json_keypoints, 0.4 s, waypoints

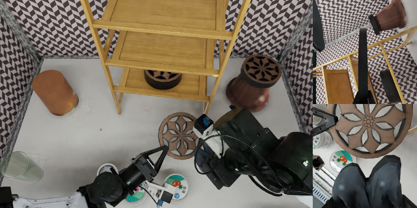R 172 -143 269, 28 27 -92, 67 -74 -1, 73. L 215 -20 213, 66 -75 4, 34 24 -91, 9. Camera 2 -8 830, 51 1 -86, 1 -100 -1
{"right": {"points": [137.5, -175.0, 379.8, 140.2, -108.4, 269.6, 203.0, -177.7, 269.0]}, "left": {"points": [136.4, 70.5, 208.0, 220.2, -16.3, 199.8, 210.4, -23.4, 226.4]}}

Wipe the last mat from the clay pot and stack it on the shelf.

{"right": {"points": [137.3, -174.9, 379.8, 154.3, -123.7, 269.4, 189.2, -162.5, 269.2]}, "left": {"points": [136.8, 70.7, 204.7, 219.7, -16.4, 198.6, 213.3, -21.5, 216.8]}}
